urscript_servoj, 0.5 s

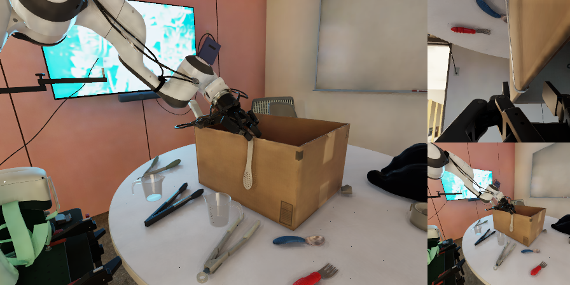R joints 31 35 -23 -91 -44 114 114, 699 -42 269, 14 -78 -61, 99 16 1, 44. Camera 233 -560 460, 50 81 -29, 84 -54 -5
servoj([0.5406, 0.6148, -0.4101, -1.5953, -0.7751, 1.9941, 1.9971])
rq_move(127)

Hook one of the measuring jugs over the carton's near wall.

servoj([0.5663, 0.4087, -0.3574, -1.6975, -0.6857, 1.9817, 1.7362])
rq_move(128)
